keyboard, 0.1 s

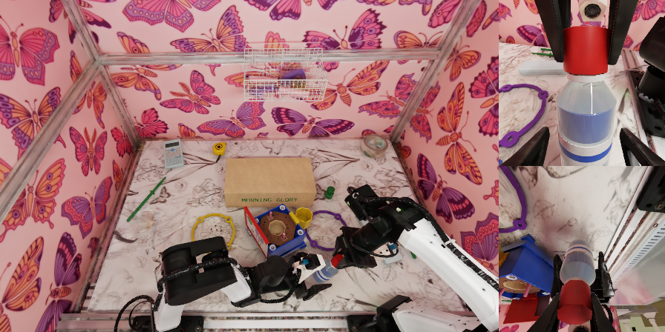R 229 724 266, -37 93 -8, 10 -4 -99, 28. L 198 799 258, 95 22 21, 22 -2 -98, 70. Camera 880, -1 77 64, 100 1 0

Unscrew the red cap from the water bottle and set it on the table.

R> x28
